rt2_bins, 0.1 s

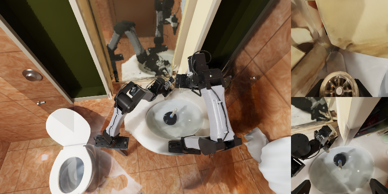R 280 -175 322, 48 0 -88, -2 -100 -1, 92. L 416 -141 56, 53 -71 -47, -80 -60 -1, 45. Camera -136 24 931, 46 2 -89, 7 -100 2

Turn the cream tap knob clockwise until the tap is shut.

0 128 128 128 128 128 128 0 128 128 128 128 128 114 160
